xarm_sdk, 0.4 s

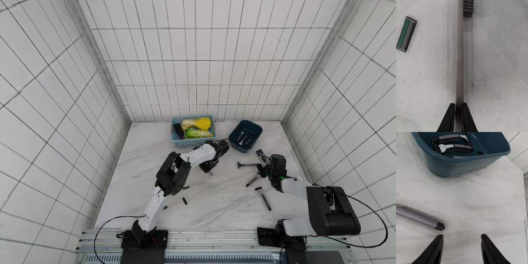R 362 -308 63, 79 -3 -61, 30 -85 44, 47. L 350 24 31, 19 19 -96, 68 -73 -1, 7. Camera -118 61 892, 65 0 -76, 0 -100 -1
right.set_servo_cartesian([362.1, -307.5, 62.7, 144.5, -41.1, 44.7])
right.set_gripper_position(429)
left.set_servo_cartesian([350.0, 23.7, 30.7, -179.5, -15.5, 42.7])
left.set_gripper_position(69)

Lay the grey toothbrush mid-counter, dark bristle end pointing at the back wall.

right.set_servo_cartesian([347.7, -286.1, 64.4, 138.9, -24.1, 62.2])
right.set_gripper_position(424)
left.set_servo_cartesian([294.8, -2.6, 47.2, -184.6, -16.3, 21.4])
left.set_gripper_position(0)
